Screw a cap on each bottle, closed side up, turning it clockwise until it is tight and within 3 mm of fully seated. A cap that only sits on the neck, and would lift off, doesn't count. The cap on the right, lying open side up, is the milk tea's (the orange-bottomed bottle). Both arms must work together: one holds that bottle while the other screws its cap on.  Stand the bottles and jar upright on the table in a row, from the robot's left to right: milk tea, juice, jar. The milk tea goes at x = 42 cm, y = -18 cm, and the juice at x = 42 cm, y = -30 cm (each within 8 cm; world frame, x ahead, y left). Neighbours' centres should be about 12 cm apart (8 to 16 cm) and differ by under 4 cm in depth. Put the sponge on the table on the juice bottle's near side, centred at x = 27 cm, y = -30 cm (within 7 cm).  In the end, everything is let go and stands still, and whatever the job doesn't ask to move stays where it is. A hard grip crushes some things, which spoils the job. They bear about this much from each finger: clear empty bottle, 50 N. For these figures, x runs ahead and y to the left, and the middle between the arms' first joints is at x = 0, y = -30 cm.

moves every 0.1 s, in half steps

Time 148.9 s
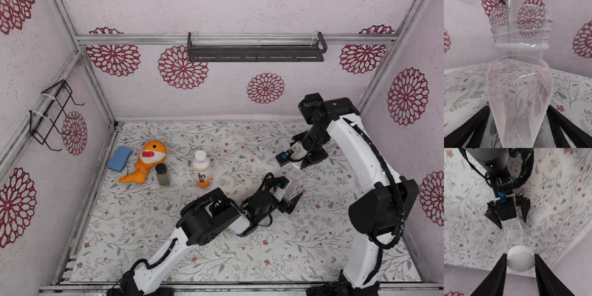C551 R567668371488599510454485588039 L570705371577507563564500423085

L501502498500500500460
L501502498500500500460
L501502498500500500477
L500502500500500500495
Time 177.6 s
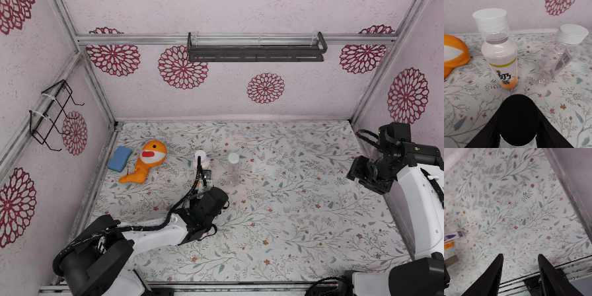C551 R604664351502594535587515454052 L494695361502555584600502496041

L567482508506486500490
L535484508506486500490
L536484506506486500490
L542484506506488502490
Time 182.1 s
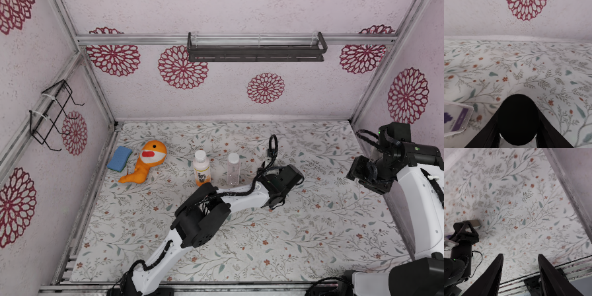C551 R604664351502594535587515454052 L546702390498552586600500503041

L486506504498498506490
L492506499
L495506496
L495506496
L495506496
L495506496
L495506496
L494506498
L495506496
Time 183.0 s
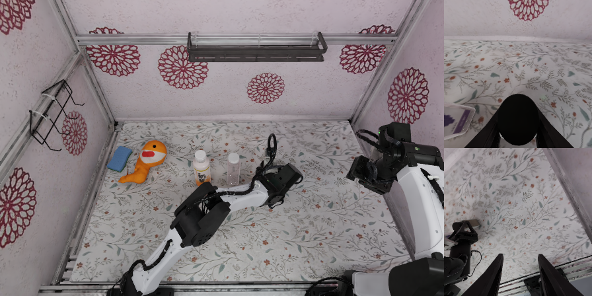C551 R604664351502594535587515454052 L545702391497552586600500503041

L495506496499500504540
L495506496499500504540
L497506497499500504529
L497506497
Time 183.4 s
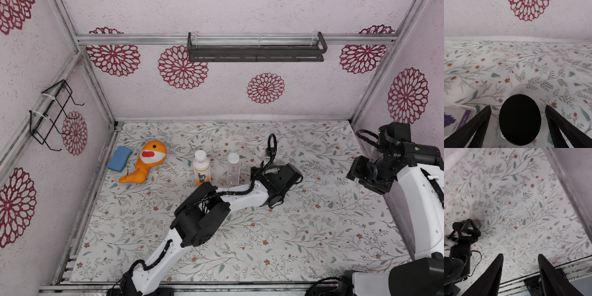C551 R604664351502594535587515454052 L545702391496551586600501504082

L497506497
L499506497
L499506497
L499506497
L499504496
L498502493
L498492480
L499482466
L496464442
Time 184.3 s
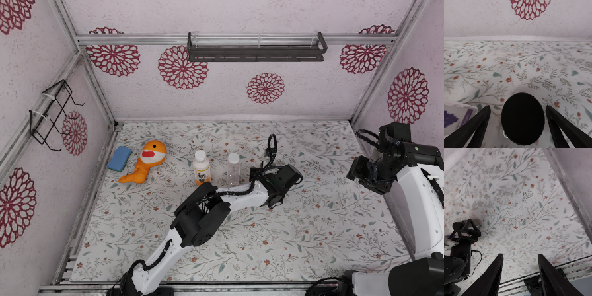C551 R604664351502594535587515454052 L544703390494552585600504504083

L491444421
L486424409
L480410409503502492500
L470418420503500492500
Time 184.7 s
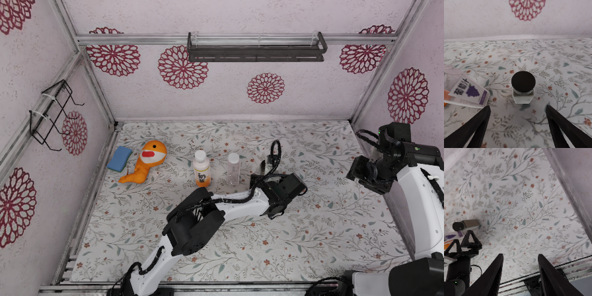C551 R604664351502594535587515454052 L543696377496552585600505502083

L456436424
L444448429
L439456429
L432456437499500496500
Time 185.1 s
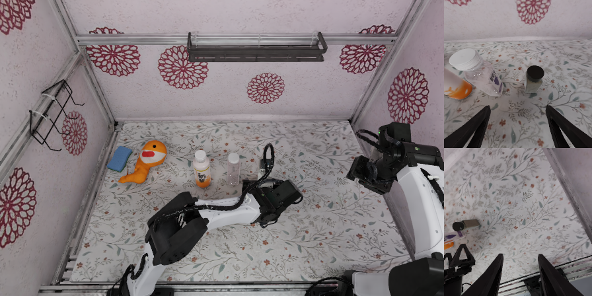C551 R604664351502594535587515454052 L535690368495553585600505502083

L427458442500502494500
L424462449
L423466460500502494500
L423472470499502491500
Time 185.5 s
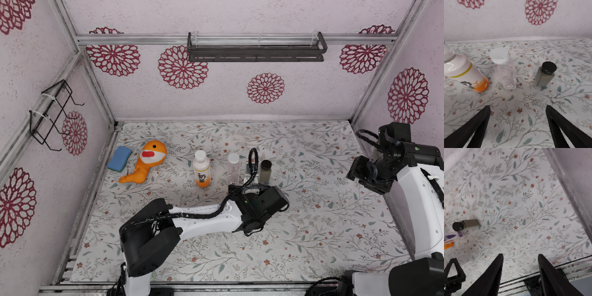C551 R604664351502594535587515454052 L522685360495553585600506502083

L419478477498504493500
L414482486498504493500
L415484491498506493500
L418486492498508493500
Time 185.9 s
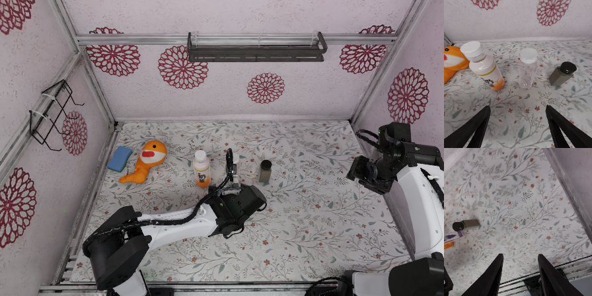C551 R604664351502594535587515454052 L507683359494553585600506504083

L448490493498508493500
L452490492498510493500
L446494492498510493500
L423496489496510494500
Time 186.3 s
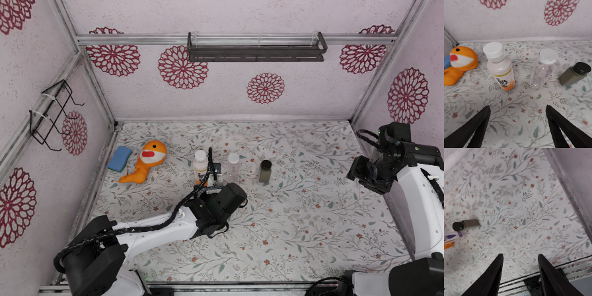C551 R604664351502594535587515454052 L495683359494554584600505503083

L446492491498510493500
L452490492498512493500
L449498494498512493500
L428502495497512495500
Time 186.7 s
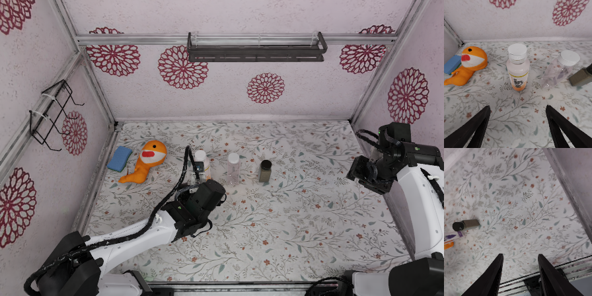C551 R604664351502594535587515454052 L483681359495555584600505504083

L454498493500512494500
L460498499500514494500
L458502507497516495500
L437504513497514495500
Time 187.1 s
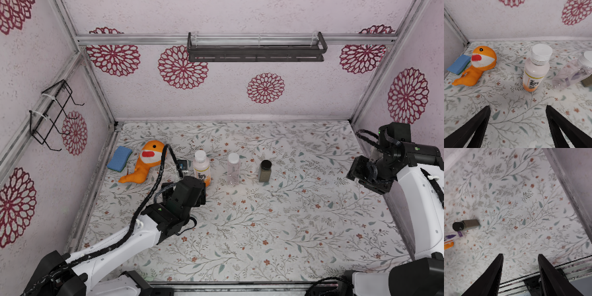C551 R604664351502594535587515454052 L471682360494556583600504504083

L437502519500516494500
L448504525502518494500
L454506531502520494500
L458506537502522494500
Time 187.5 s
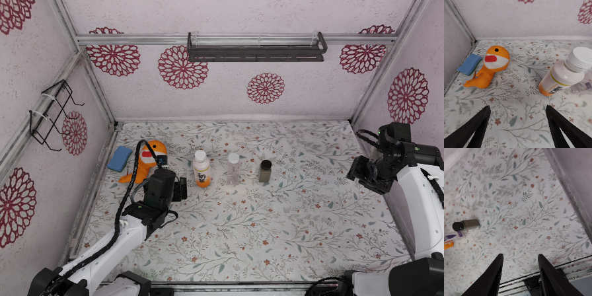C551 R604664351502594535587515454052 L457683365493558581600504506083

L460506544504522495500
L463508549504524495500
L486498535506522494500
L487488540511522493500
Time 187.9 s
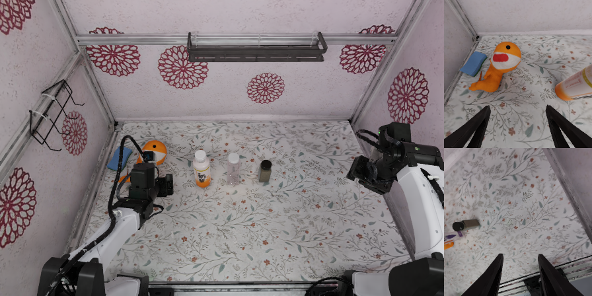C551 R604664351502594535587515454052 L446688370494562578600504504083

L480478548513522494500
L459478560513518494500
L478476547515518494500
L482474547515520494500
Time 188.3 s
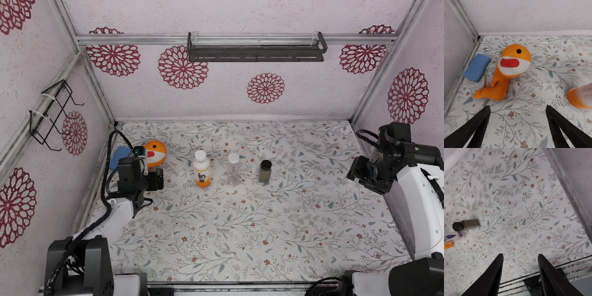C551 R604664351502594535587515454052 L437690377496562578600503503083

L477474549515520494500
L457478559514516496500
L474476546514516496500
L478478546514518496500
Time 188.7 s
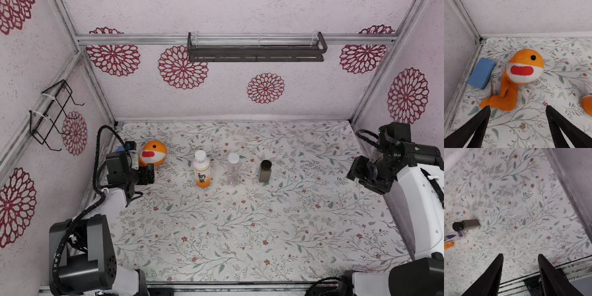C551 R604664351502594535587515454052 L428691383498563578600502501083

L473476550514518496500
L455480559514516496500
L472480546513514498500
L475482542511516497500
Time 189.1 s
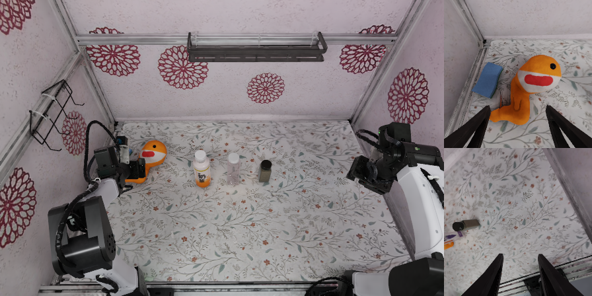C551 R604664351502594535587515454052 L419692390499563578600502500083

L472484547511516497500
L452490556511514497500
L470492539509514497500
L476496534509516497500
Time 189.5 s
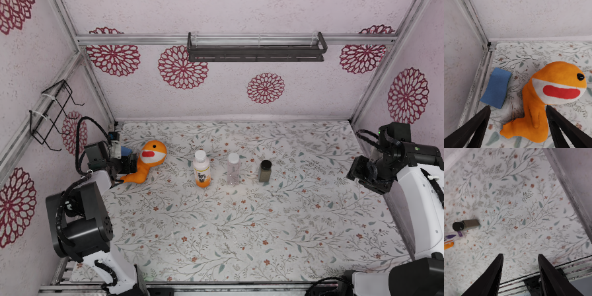C551 R604664351502594535587515454052 L410694397499562578600502500083

L472496539509516497500
L456502551509516497500
L472500535508514496500
L478504528506514496500
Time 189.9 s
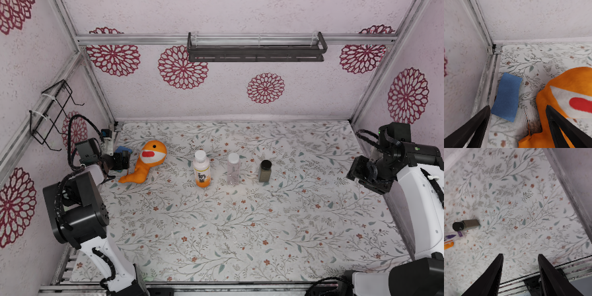C551 R604664351502594535587515454052 L401697403500562579600502498083

L485504525506514496500
L479504531506514496500
L481508525506512496500
L491504520506512494500
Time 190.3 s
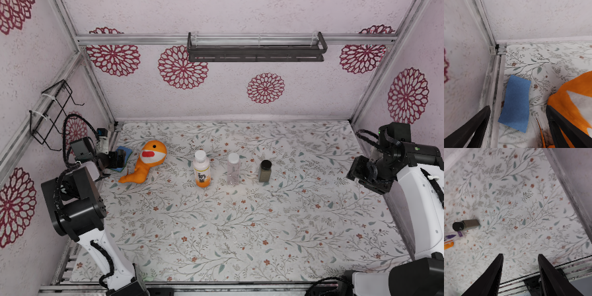C551 R604664351502594535587515454052 L394700407500562579600503497083

L499500516506512494500
L503496516506514494500
L504494514506512496500
L504494512506512496500
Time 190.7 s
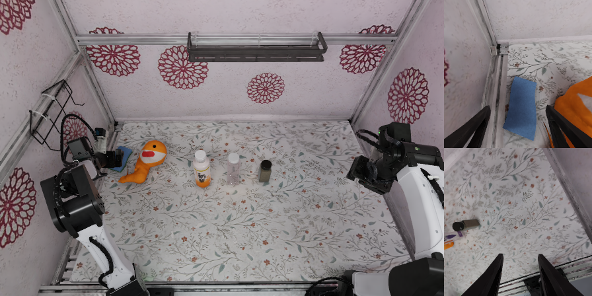C551 R604664351502594535587515454052 L391702409501562579600503496083

L505494510506512496500
L504496512504512493500
L505494510504510493500
L512492508506510494500
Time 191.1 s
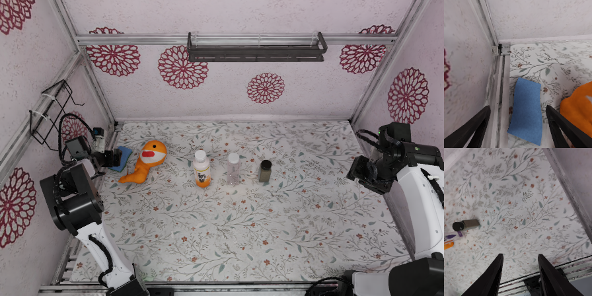C551 R604664351502594535587515454052 L389703410502562579600503496083

L518490504506510494500
L520490503506510494500
L518490504506510494500
L518490504506510494500
L518490504506510494500
L518490504506510494500
L518490504506510496500
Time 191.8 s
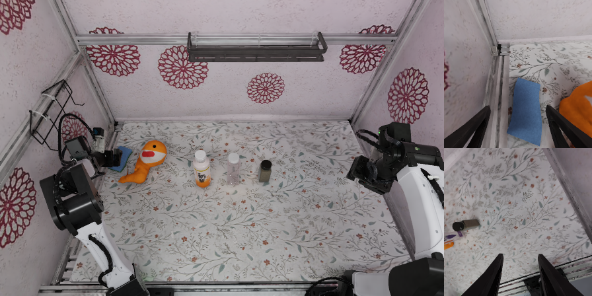C551 R604664351502594535587515454052 L390703410503561579600501495083

L516490503506508496500
L512492502503506497500
L508494501503504497500
L508494501
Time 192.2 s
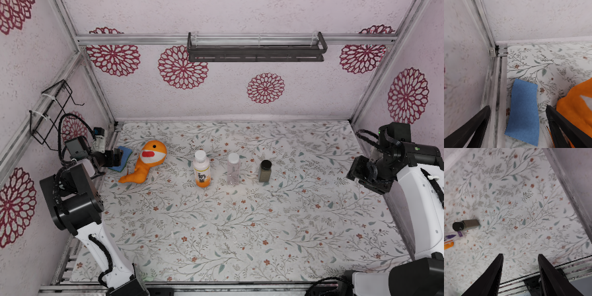C551 R604664351502594535587515454052 L391702410505561579600500493083

L506494502
L506494502
L506494502
L506494502
L506494502
L506494502
L504496501
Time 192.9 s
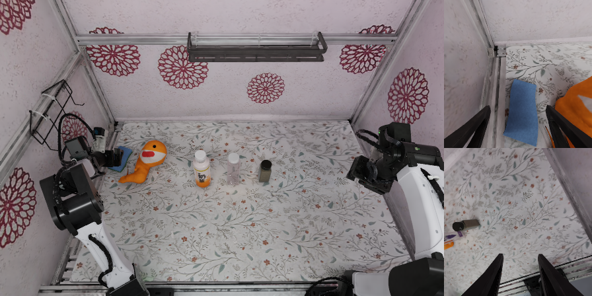C551 R604664351502594535587515454052 L391702410507560580600500492083

L502496501
hold
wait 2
L502516507
L504536514
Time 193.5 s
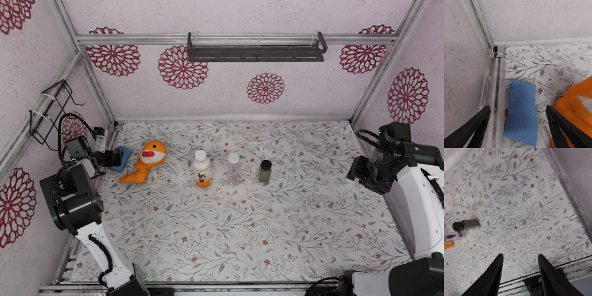C551 R604664351502594535587515454052 L391702411507560580600500492083

L506552519
L509558518
L508548515499500502500
L508528513
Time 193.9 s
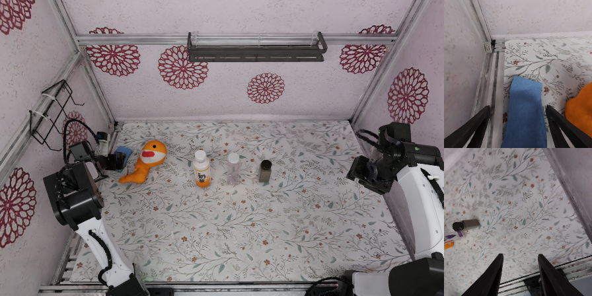C551 R604664351502594535587515454052 L391710412507560579600499492083

L510522514
L508520513
L508524513
L507526511
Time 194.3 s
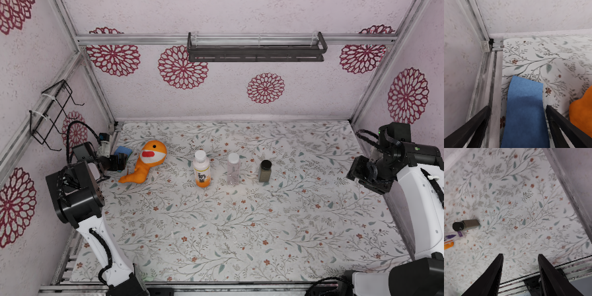C551 R604664351502594535587515454052 L391713413508560580600499491083

L506524513
L506522513
L506518513
L505510510
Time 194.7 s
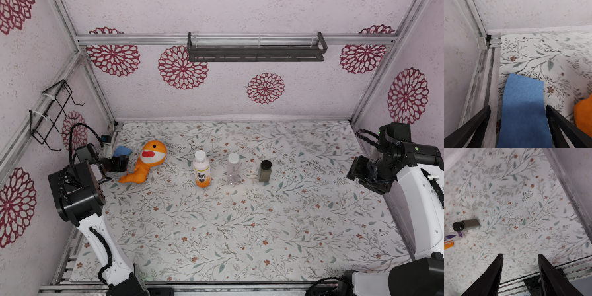C551 R604664351502594535587515454052 L392716414508560579600499490083

L503504509
L501502509
L501502509
L502502507
L502504507
L502502507
L504502508
L502504507
L502504507
L502504507
L502504507
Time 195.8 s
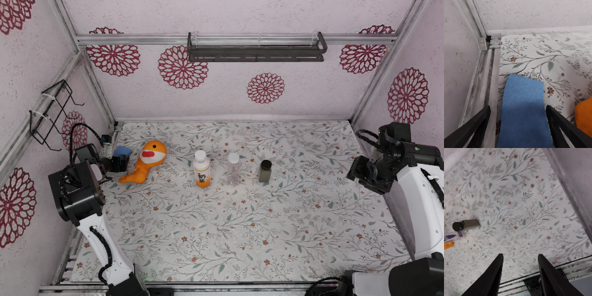C551 R604664351502594535587515454052 L392716414508560580600499490083

L504504508
L502502507
L501502504
hold
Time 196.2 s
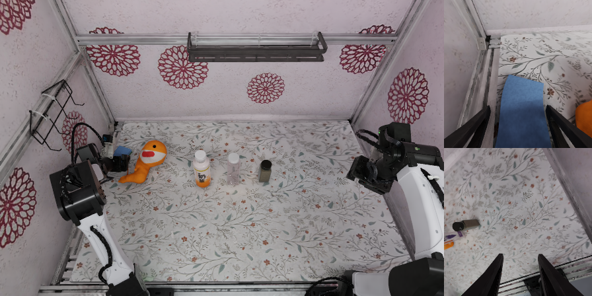C551 R604664351502594535587515454052 L393717415507560580600500491083

hold
hold
L499500502500500500466
L499500502500500500466
L499500502500500500481
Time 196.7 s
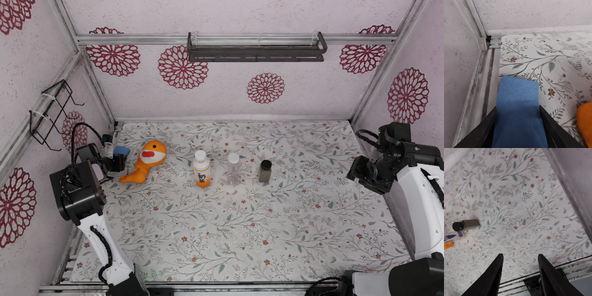C551 R604664351502594535587515454052 L392717415507560580600500491055

L499500502500500500494
L501500503500500500494
L502500501500500500494
L502500501500500500504
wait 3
L502486501
L504474501
L514452509
L524432516500504500500
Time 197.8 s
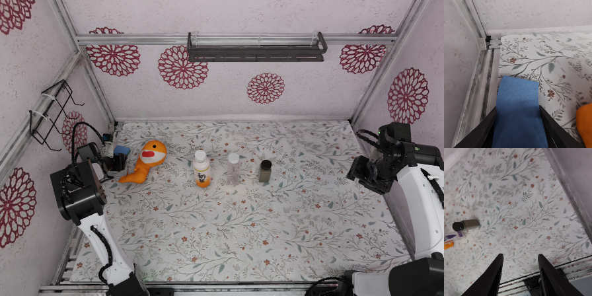C551 R604664351502594535587515454052 L393716416507561579600500491055

L543404529
L557382538504508501500
L568376529504508501500
L573384516502510501500
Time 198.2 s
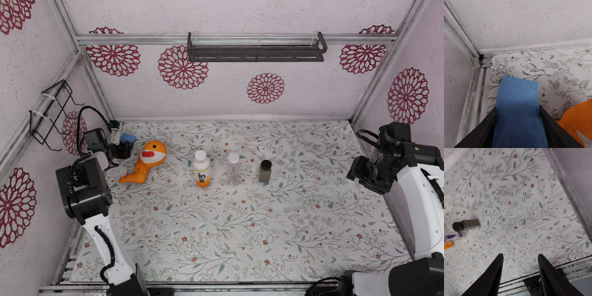C551 R604664351502594535587515454052 L403703423511559580599501486055

L567402476498508499500
L557410449496508499500
L540422425496508499500
L530434411496508499500
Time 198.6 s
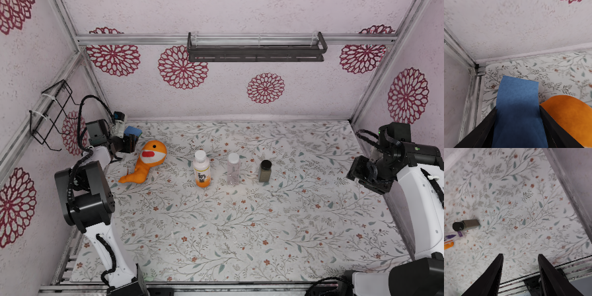C551 R604664351502594535587515454052 L411690418514559580598501482055

L526448403496510499500
L522466427496510499500
L522470427498510499500
L524470422498510499500
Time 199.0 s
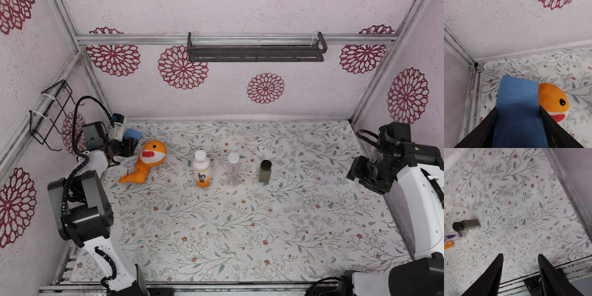C551 R604664351502594535587515454052 L415685408516560579598501479055

L532470405499512497500
L540466406501512498500
L547472408503514499500
L554484413500514500500
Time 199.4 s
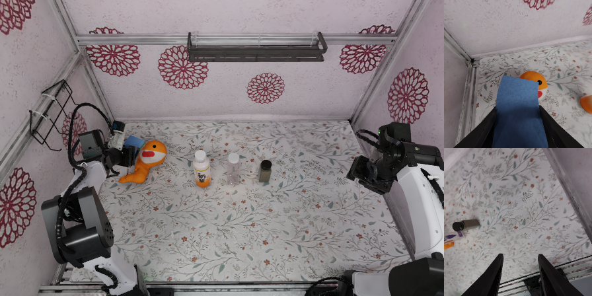C551 R604664351502594535587515454052 L420681396519559578597500476055

L563498418500514500500
L570506422500514500500
L577510427501514498500
L555502449503510499500
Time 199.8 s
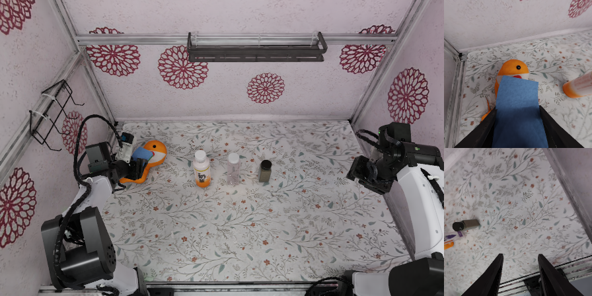C551 R604664351502594535587515454052 L430684384524561575595499470055

L551500454504508499500
L552502452506508500500
L566510440504508501500
L549504453504506501500
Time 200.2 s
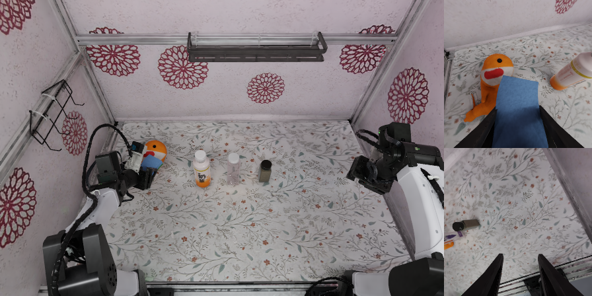C551 R604664351502594535587515454052 L440686376528561574594499465055

L547502454
L547508453504502501500
L558516439502504501500
L545508454
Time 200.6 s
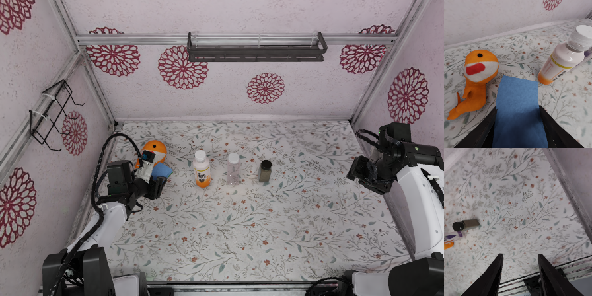C551 R604664351502594535587515454052 L449688369531561573592500461055

L543508460504500499500
L547512459504500499500
L562520447502504501500
L542512461
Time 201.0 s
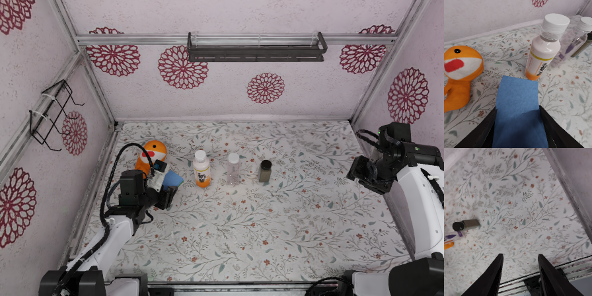C551 R604664351502594535587515454052 L459690362534560572590500457054

L541510472
L551514475503498499500
L566520467503500499500
L541512478
